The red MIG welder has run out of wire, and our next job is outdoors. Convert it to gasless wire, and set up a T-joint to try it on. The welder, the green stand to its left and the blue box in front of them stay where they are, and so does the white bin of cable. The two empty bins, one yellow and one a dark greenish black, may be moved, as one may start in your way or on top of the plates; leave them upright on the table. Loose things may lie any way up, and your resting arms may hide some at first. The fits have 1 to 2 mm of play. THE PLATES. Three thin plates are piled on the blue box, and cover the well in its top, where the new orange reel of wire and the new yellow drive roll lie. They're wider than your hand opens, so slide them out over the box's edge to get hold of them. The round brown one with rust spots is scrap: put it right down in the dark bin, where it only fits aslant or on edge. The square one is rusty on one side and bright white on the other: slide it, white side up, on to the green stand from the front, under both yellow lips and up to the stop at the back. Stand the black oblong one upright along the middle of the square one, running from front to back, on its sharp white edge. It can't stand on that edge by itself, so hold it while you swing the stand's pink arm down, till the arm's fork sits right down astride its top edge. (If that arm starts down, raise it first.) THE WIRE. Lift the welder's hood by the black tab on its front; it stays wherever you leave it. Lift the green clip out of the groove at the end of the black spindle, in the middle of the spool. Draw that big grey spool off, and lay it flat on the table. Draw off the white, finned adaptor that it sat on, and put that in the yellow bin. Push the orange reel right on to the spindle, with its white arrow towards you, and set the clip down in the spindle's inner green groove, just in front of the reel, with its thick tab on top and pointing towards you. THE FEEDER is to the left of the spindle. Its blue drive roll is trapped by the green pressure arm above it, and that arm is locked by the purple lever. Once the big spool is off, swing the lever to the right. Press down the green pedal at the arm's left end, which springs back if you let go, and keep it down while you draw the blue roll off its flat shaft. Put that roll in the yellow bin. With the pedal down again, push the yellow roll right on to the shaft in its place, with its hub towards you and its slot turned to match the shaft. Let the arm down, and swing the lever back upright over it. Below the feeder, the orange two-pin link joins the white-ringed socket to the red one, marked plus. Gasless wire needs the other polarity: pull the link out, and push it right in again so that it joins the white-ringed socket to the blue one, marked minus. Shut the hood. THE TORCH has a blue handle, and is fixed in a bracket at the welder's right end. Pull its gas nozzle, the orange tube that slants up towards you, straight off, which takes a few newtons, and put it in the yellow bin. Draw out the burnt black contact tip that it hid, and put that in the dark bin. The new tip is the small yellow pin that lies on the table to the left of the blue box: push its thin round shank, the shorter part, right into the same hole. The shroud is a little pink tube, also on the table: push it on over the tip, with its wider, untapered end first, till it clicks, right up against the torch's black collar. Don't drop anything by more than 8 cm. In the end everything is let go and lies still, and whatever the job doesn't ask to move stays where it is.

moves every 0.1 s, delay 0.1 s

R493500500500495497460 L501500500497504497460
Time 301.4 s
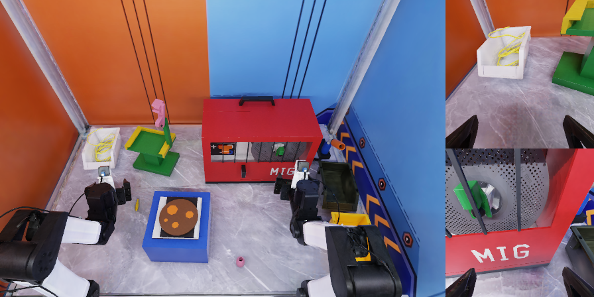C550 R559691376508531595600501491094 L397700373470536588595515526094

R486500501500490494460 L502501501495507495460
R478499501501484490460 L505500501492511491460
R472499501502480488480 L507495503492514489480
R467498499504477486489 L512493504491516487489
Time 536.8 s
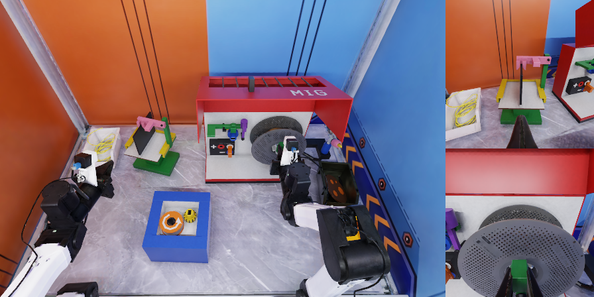C550 R547669391497502600600499503015 L415657363525508597597501475000

R500492500503500501490
R500492500
R500494500
R500496500
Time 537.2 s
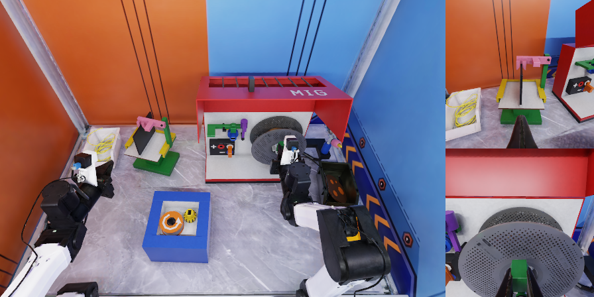C550 R547668391497501600600499503015 L415657363525508597597501475000

R500498500
hold
hold
hold
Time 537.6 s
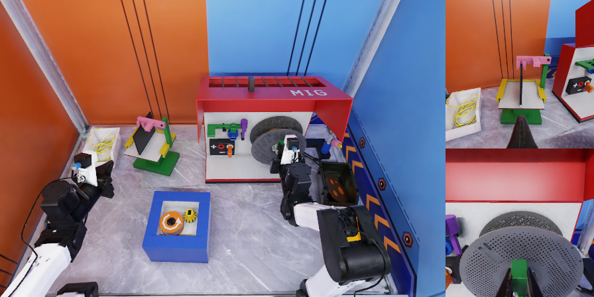C550 R547667391497499600600499503015 L415657363525508597597501475000

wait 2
R500501488
R501500475
R498505463497499499490
R496514459493498498490
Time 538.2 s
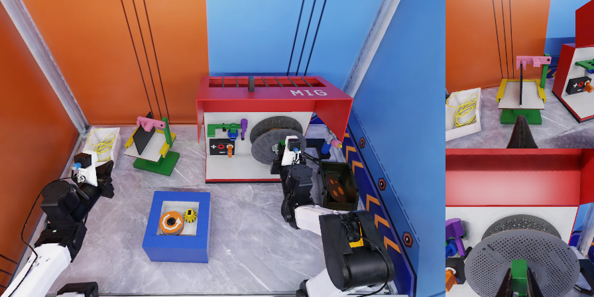C550 R547664388497496600600500503015 L415657363525508597597501475000

R489532471484497496490
R484550483476495494490
R480564492469494492490
R480571494466493490490
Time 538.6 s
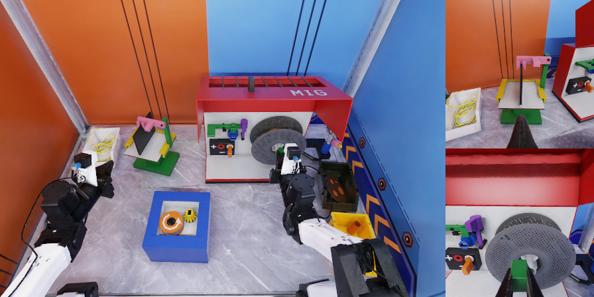C550 R543664379492502600600499508015 L415657363525508597597501475000

R479565493466493489490
R479558492468492489490
R479557489468491488490
R481560486467491487490
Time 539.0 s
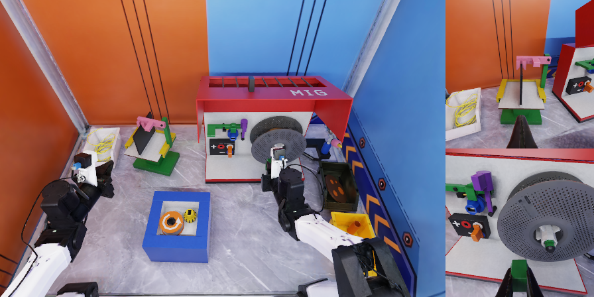C550 R536677378486527595599495515015 L415657363525508597597501475000

R483560483466491486490
R484557481467490486490
R486553479467490486490
R488551477467490486490
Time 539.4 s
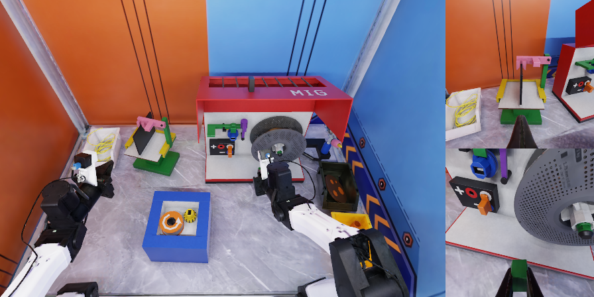C550 R531686377484548586597491523015 L415657363525508597597501475000

R489548476467490486490
R491546474466490486490
R493544472466490486490
R495542471466490486490
